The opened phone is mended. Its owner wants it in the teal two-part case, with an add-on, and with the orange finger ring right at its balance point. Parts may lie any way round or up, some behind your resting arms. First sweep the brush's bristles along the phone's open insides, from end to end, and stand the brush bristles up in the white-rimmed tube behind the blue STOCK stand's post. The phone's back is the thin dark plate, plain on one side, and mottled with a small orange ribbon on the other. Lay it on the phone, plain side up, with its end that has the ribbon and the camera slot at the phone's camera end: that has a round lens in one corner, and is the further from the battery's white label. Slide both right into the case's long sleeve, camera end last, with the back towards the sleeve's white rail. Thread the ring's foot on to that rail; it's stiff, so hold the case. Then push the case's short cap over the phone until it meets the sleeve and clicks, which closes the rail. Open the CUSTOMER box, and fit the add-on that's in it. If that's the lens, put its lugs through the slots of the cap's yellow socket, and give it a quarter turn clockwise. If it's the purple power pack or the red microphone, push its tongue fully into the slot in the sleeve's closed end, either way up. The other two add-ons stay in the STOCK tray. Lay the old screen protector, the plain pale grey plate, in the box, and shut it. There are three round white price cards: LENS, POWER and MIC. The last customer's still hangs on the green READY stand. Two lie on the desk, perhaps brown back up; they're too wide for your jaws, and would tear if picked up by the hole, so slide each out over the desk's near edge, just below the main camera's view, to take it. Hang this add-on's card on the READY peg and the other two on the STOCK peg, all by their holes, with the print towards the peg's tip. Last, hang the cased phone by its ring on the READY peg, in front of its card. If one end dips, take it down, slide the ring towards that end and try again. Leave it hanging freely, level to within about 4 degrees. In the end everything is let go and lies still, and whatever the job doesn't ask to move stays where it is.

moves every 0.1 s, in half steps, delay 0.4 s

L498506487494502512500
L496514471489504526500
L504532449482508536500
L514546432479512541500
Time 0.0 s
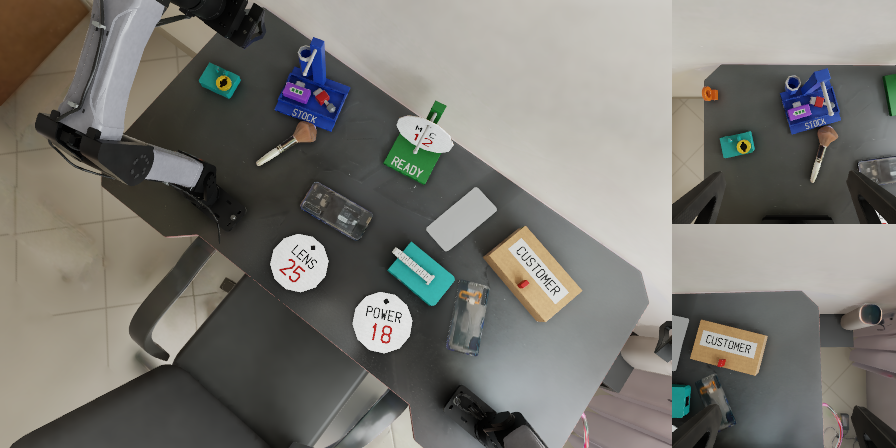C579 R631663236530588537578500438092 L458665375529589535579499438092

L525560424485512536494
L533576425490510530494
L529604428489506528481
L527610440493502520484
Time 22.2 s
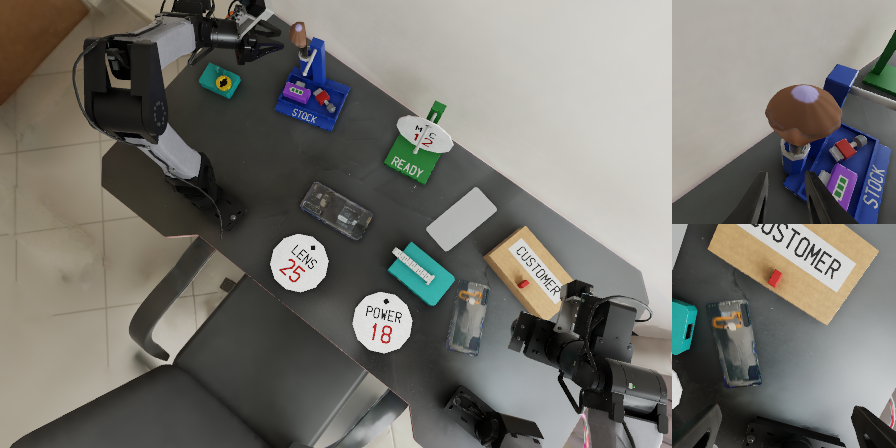C579 R589704237509598517594497466092 L469708395588544520521502402029

R438580504488498511500 L501486492
R457570503492500509500 L501486492
R479558496494502505500 L501486494
R494554485491502502500 L502486496
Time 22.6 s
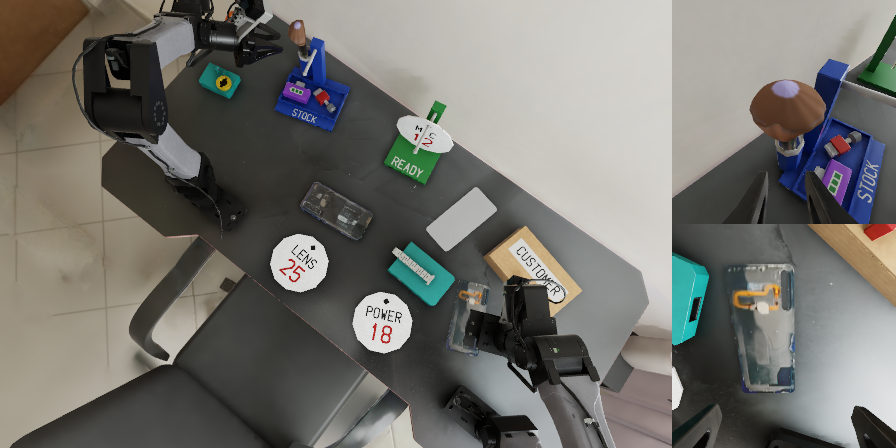C579 R574721237502600506597499475092 L468709393588544518519501402029

R500534487493502500500 L501484502
R504516489496502498500 L501486504
R504504492 L501490504
R503504488
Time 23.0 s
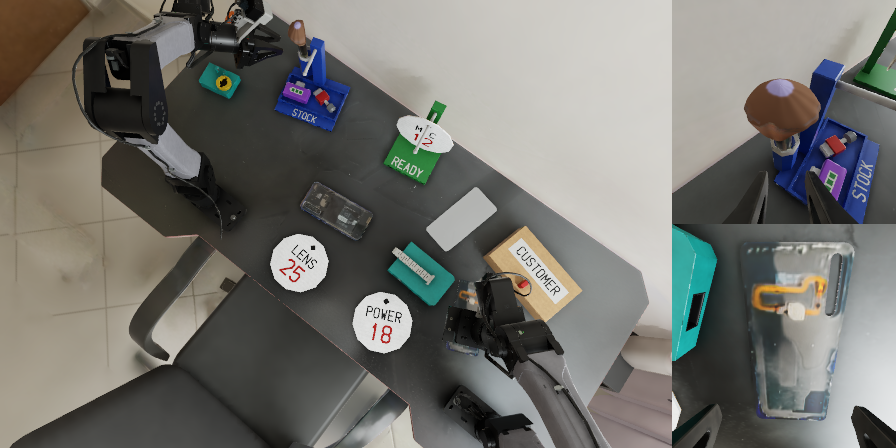C579 R568732238499600502597501477092 L469709392588544516519499402029

R502504486494502499500
R502504486494502499500
R502504486494502499500
R502504486494502499500
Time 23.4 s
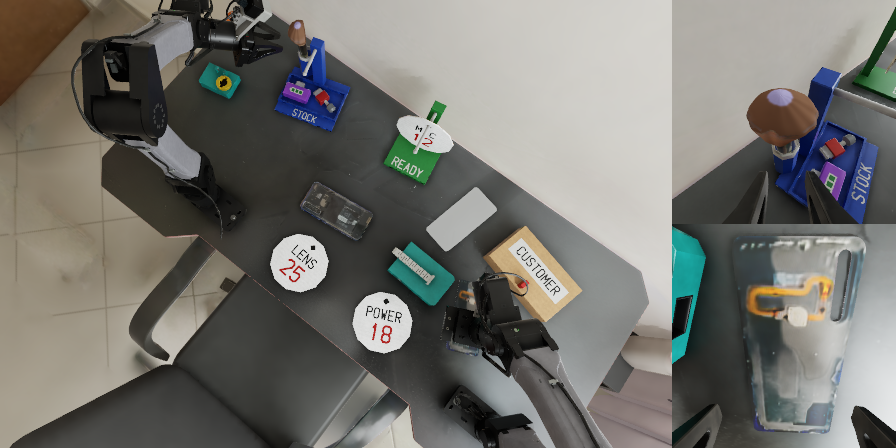C579 R568734239499600502597501477092 L469707392589543517519500402029

R502504486494502499500
R502504486494502499500
R502504486
R502502489
R501500492
R502500493
R501500494
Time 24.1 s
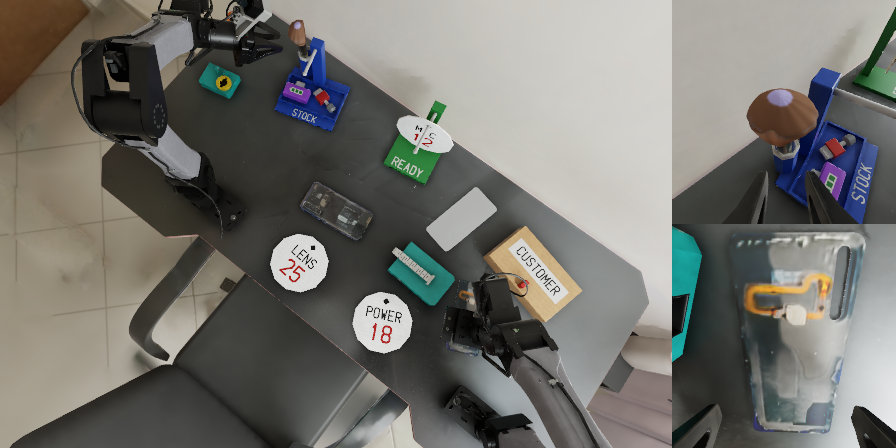C579 R568735238499600502597501476092 L469707392589543517519500402029

R499500496
hold
hold
hold
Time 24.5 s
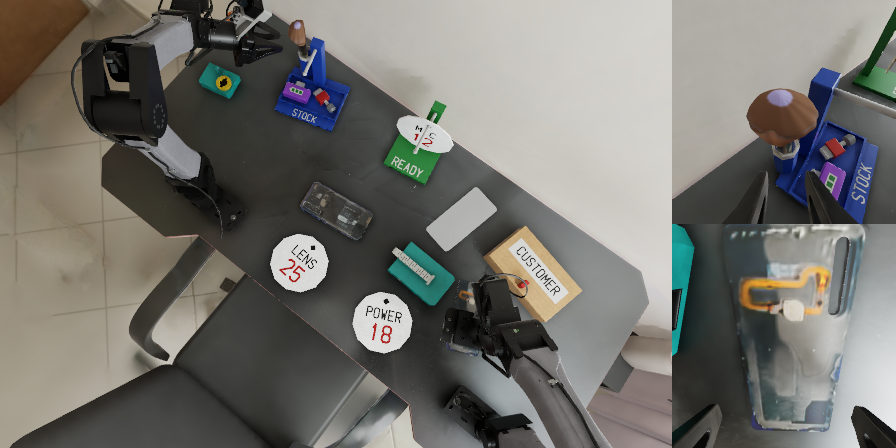C579 R568735237500600501597501475092 L469707392589543517519500402029

hold
R501512502503498500500
R503524500503494500500
R504528502503494500500
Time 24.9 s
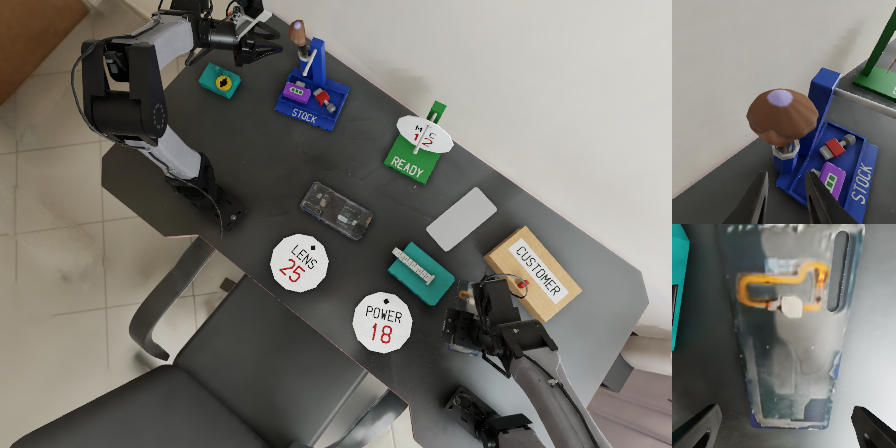C579 R569735237500600500597500475092 L469707392589543517519500402029

R501526512506496501500
R499522516507496502500
R499520516506496501500
R499514516506498501500
R499512518506500501500
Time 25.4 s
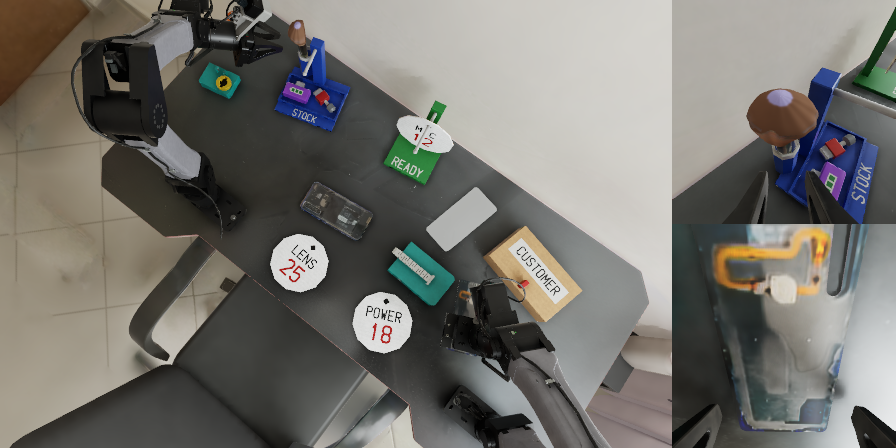C579 R569738234500600497597499476092 L469707392589543517519500402029

R499512516506500501500
R499512516506498501500
R499512516
R499512516
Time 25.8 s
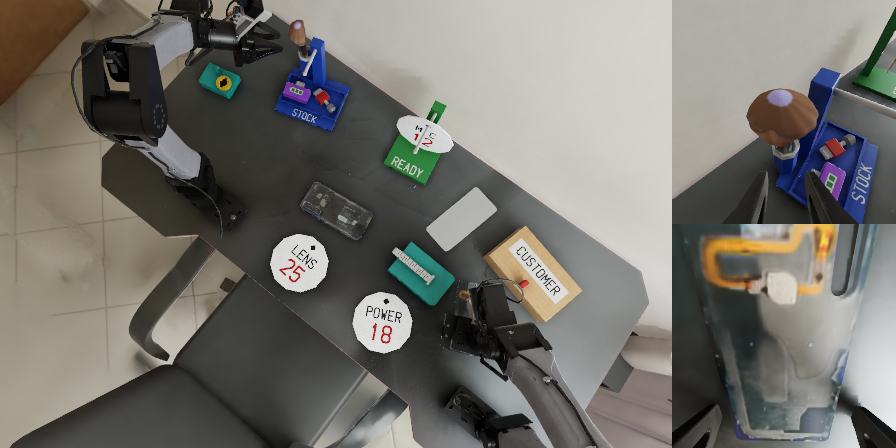C579 R569739234500600497597499476092 L469707392589543517519500402029

R499512516
R501512514
R501512514
R501512514
R501512514506500501461
R499512516506500501461
R501510514506500501479
R500510510503498500484
R500510510503498500484
R500510510503500500484
R502510509
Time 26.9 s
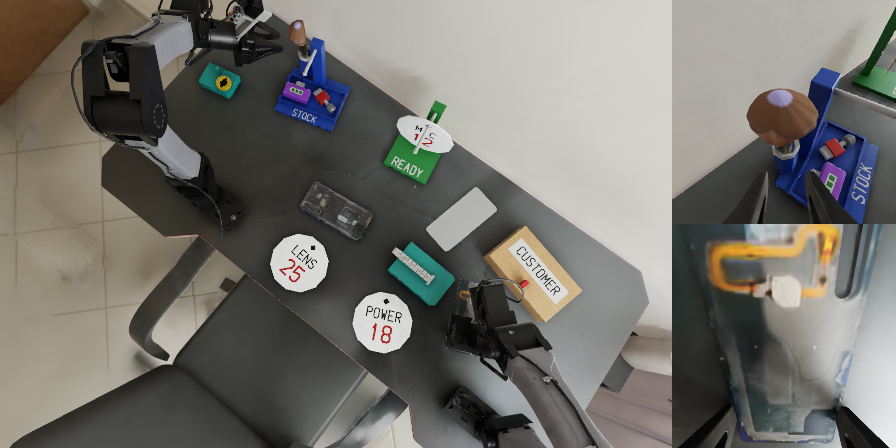C579 R569739234500600498597500476070 L469707392589543517519500402029

R500510510
R500510510
R500510510
R500510510
R500510510
R500510510
R502510509
R502482506 L498492461504512499507
R503454500500498500490 L497480422512524499507
R502442509504500499490 L510460384530542497514
R500430517508500501490 L525444364548556494510
R499452518508500501490 L539438363560560490514
R500476510 L549438365566560485510
R501488504 L556438378567552482514
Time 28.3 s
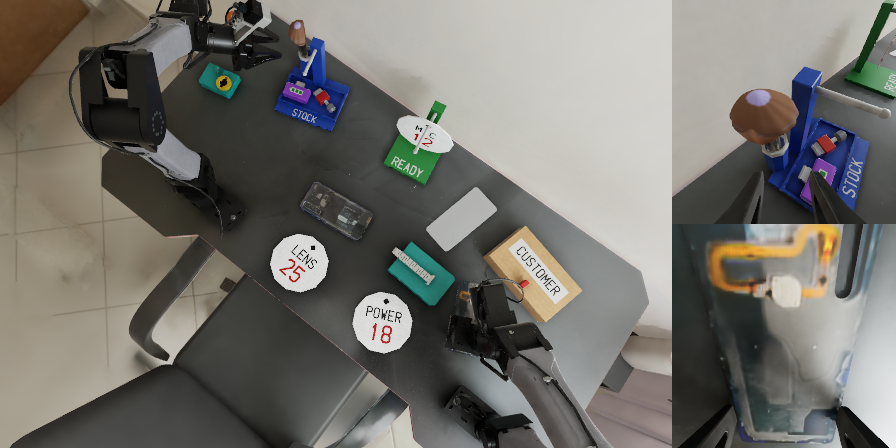C579 R569738234500600497597499476070 L468705387589544514514505401038

R502488506 L560436394570546480509
R502488506 L568436404566540478512
R502488506 L573434417565534476508
R485464514508504521490 L576438425555526473511
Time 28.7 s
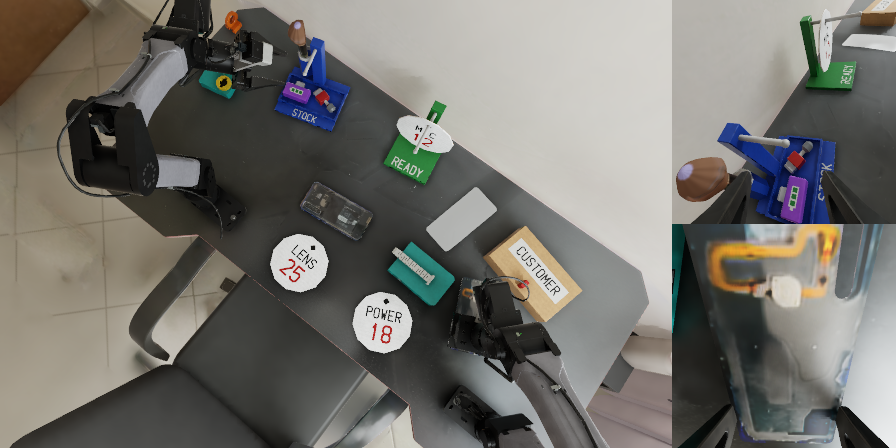C579 R569733235500600499597500476070 L475694364592539501485539409058

R470440520514508542490 L578438431547520472507
R449398541527514562490 L585438433540516467511
R430366563539516575490 L592432433539516463508
R421344585549514578490 L601434429539518458511
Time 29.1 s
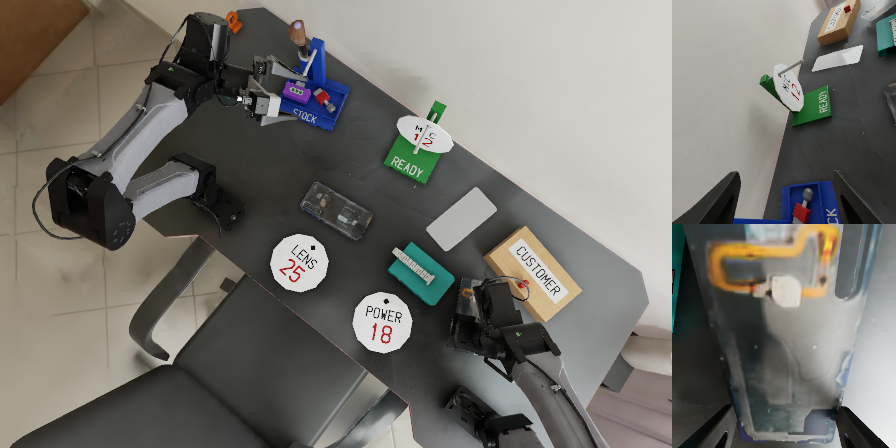C579 R569733235499600499597501475070 L485685344595530488470567432073

R419338596552512576490 L609432425539518453507
R418334594551510574490 L615422423539520445505
R420328593551512574490 L618416424537520439500
R419320591557510575490 L616412428535522431500
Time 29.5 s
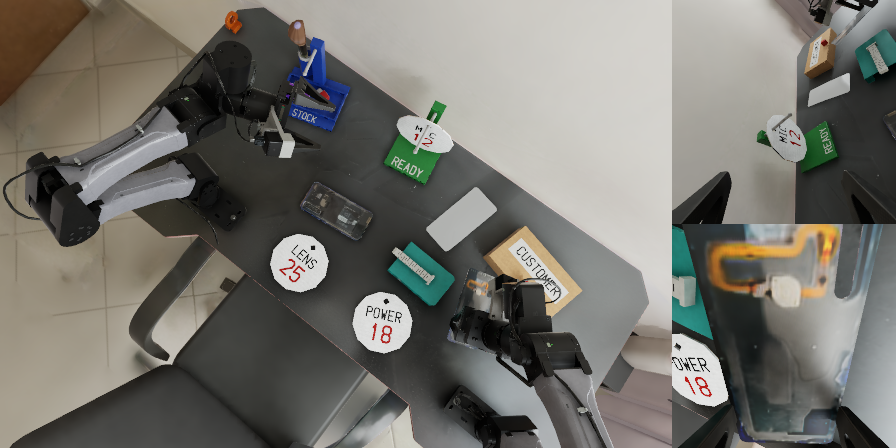C579 R564721241474596512590528467070 L496680328594522475468580449085

R416310591559510575490 L615404426535524423500
R421324582557510572490 L610402427533530418500
R429338571552510569490 L602412423530534417500
R439356559548510564490 L589432438526530428500
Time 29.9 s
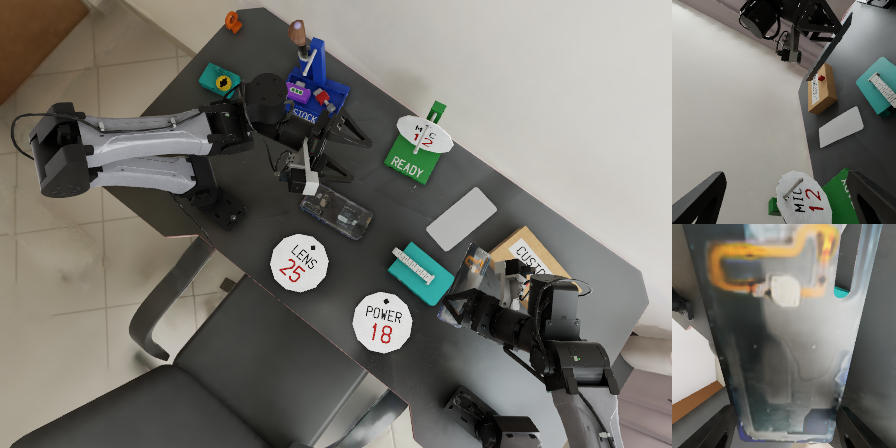C579 R553701253445576534569565469070 L514679309589513456471590468091

R448374547543510560490 L574446449520526437500
R461384542541512554490 L563450467513514450500
R471386542543516547490 L561458474508504461500
R474402529535512543490 L551464474505500474500
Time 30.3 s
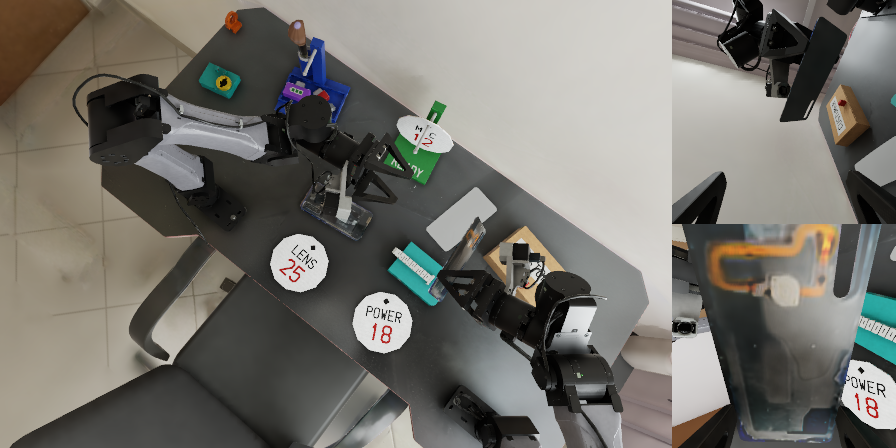C579 R544684263430549552543587476070 L531677298581498442489598483091

R474416519527508540490 L548470474504498482500
R479422508523502530490 L534470489504498485500
R484422502523498520490 L524472502502496486500
R488428501525498514490 L520484510502494489500
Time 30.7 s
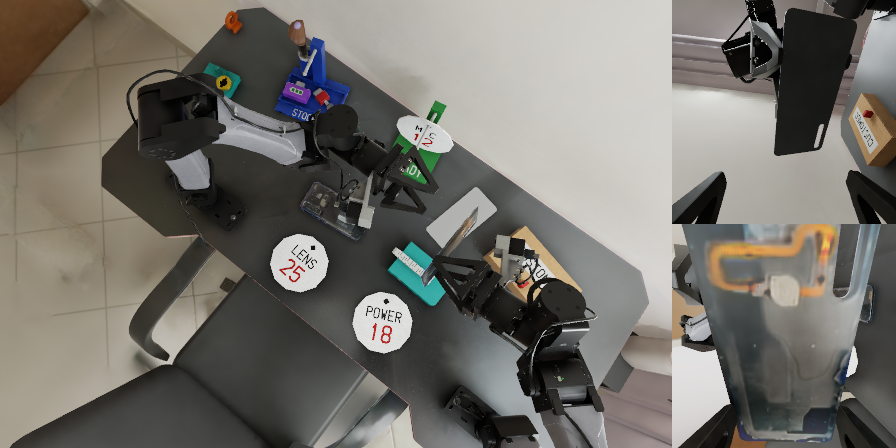C579 R540679268427532560524595478070 L539675293576491436500599487091

R492436499526496508490 L517490510501494492500
R492440499526496505490 L518490507501494492500
R490442497525496504490 L518488507501496492500
R490444497525496504490 L518490507501496492500
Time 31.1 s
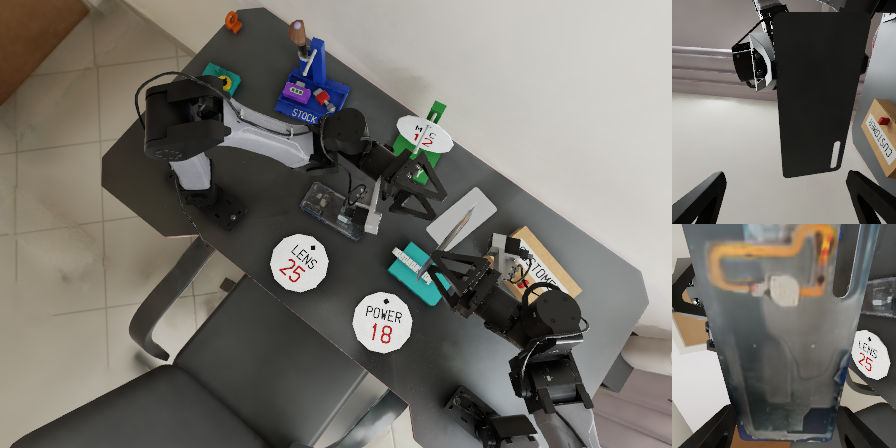C579 R537676269425523562511597477070 L541672290574489434505599488091

R490444497525496504490 L518490507501494492500
R493446498525496504490 L516492505501496492500
R496454501521498504490 L512494506501496494500
R497466500515498504490 L509492506501496494500
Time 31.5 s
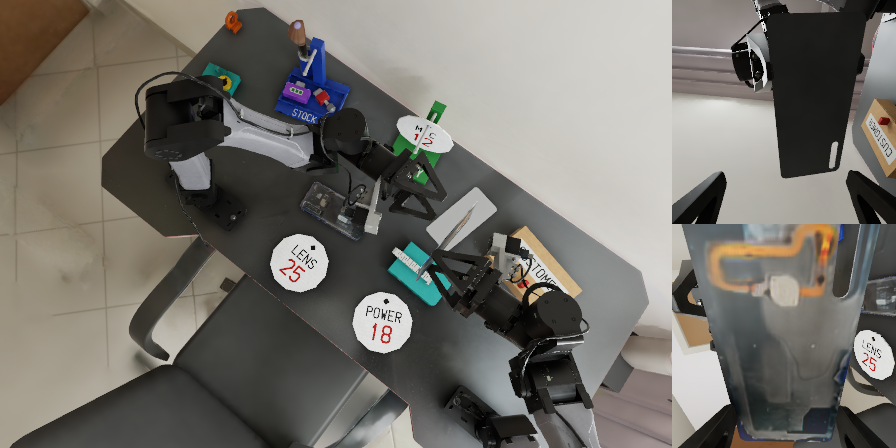C579 R537675269425522563510597477070 L541671290574488434505599488091

R498480501508498501490 L502488503501496494500
R498488501 L501490502
R498494501 L501496502
R500496500
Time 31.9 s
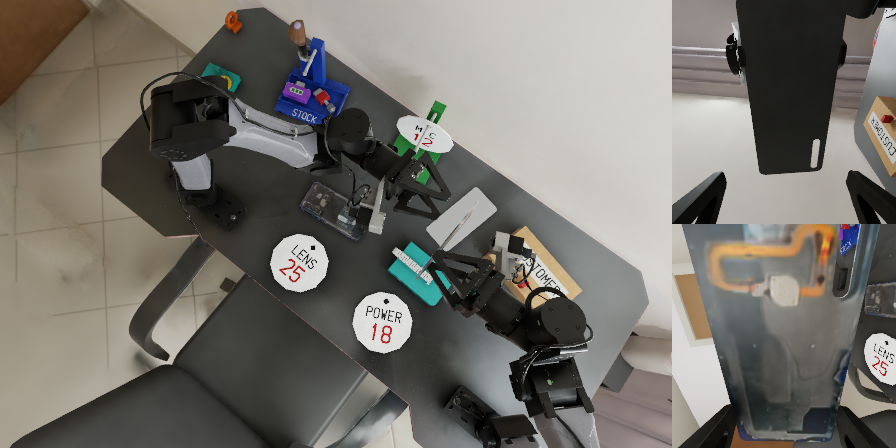C579 R537670269424515564508599486070 L543671291575488434506599489091

hold
hold
hold
hold
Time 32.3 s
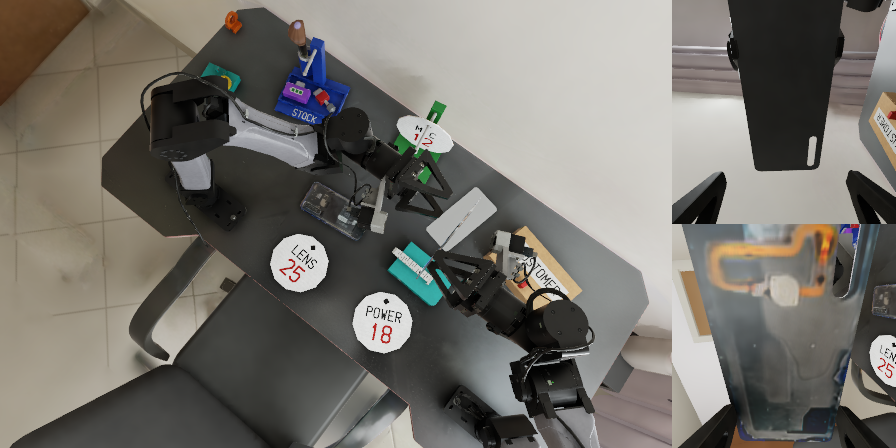C579 R536669269424514563508599488070 L543670291575487436508599489091

hold
hold
hold
L518498494
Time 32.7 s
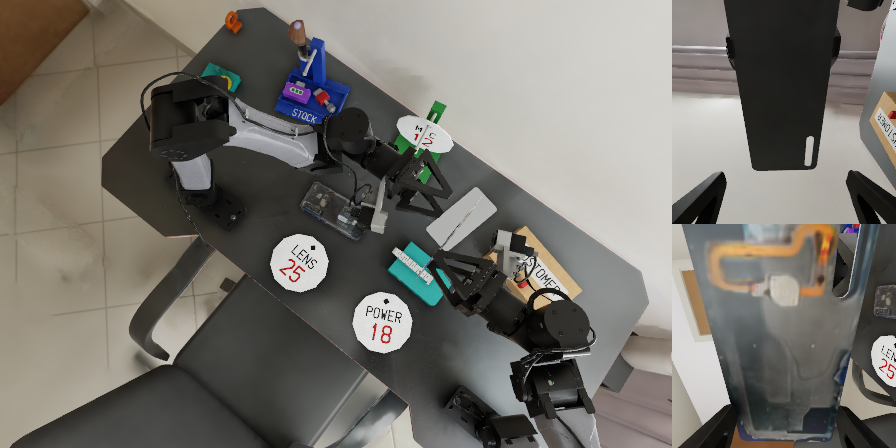C579 R536668269424513563508599489070 L543670291575487436509599489091

L536498488500500503500
L547496482
L546506475499500508500
L538514471500502510500
L534518472500502510500
L523522480501500512500
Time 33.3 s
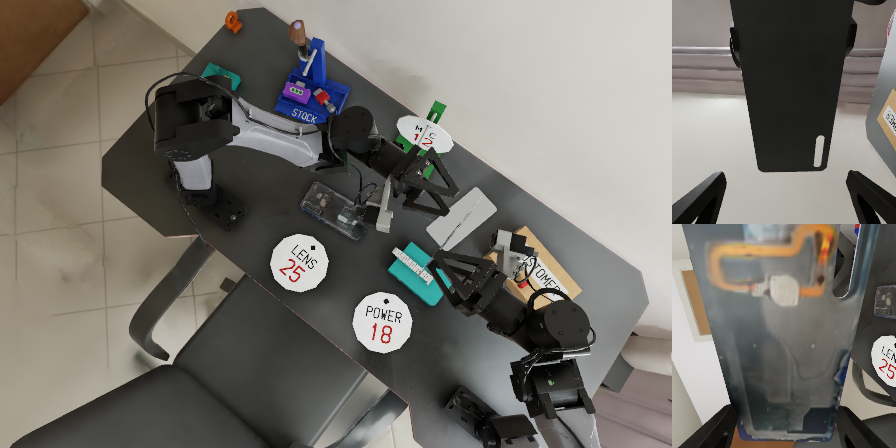C579 R536668269424513563508599489070 L546668291575484436512599489091

L515524486500500513500
L508518487500502510500
L506516488499502508500
L506516488499502508500
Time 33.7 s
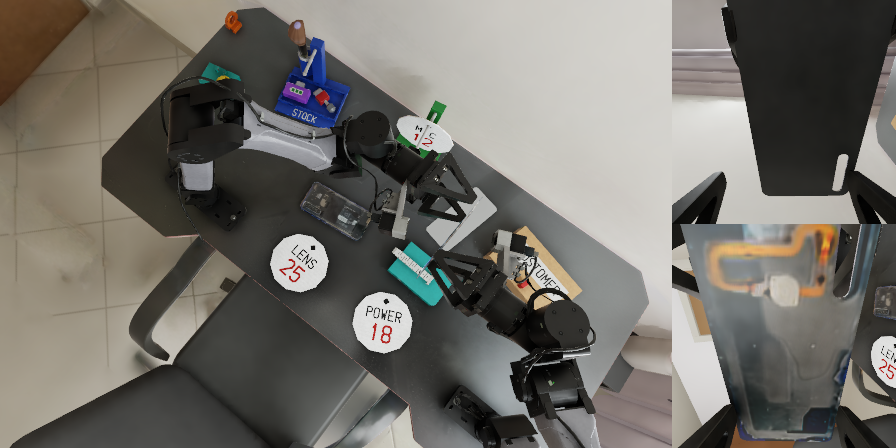C579 R536668269424513564508599489070 L552666288575484436513599489091

L506516488499502508500
L506514488500502507500
L504512489
L501510494
